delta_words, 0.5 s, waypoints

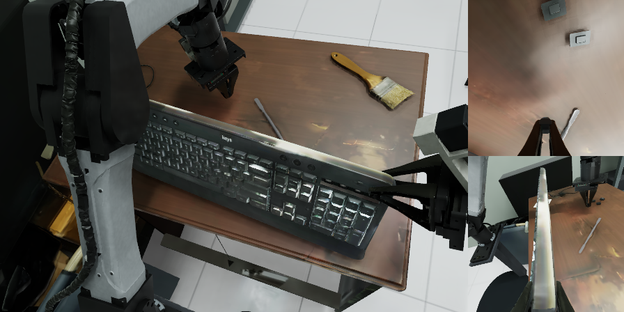R 116 401 159, -87 33 35, 44 23 87, 23. L -105 518 431, 8 100 -3, 79 -4 61, 10. Camera 570, -15 87 47, 99 17 0

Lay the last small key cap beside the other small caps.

R right 0 tipaway 0 close 11 L left 43 down 2 away 57 tipaway 2 cw 6 tipleft 4 close 9
